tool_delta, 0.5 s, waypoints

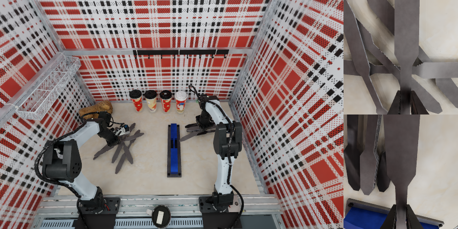R 189 776 528, 0 100 -4, 41 -3 -91, 14. L -335 809 459, 22 96 14, 52 1 -86, 14. Camera 883, 0 76 64, 100 1 0

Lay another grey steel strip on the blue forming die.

R522498493502500515486 L525508480507503473486
